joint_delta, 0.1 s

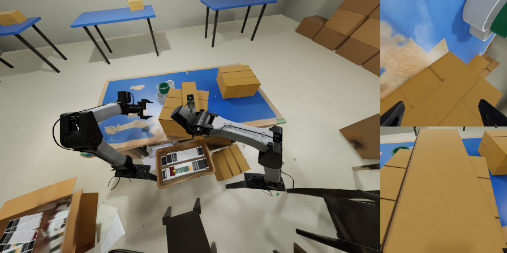R joints 70 121 116 -45 52 43, 304 44 246, 87 11 -48, 12 -99 0, 89. L joints 8 96 60 -19 39 -80, 411 349 124, 53 -57 -63, 75 -3 66, 94. Camera -84 3 717, 52 7 -85, 8 -100 -3

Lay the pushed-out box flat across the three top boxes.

R498492496478512512506 L500500500500500500501
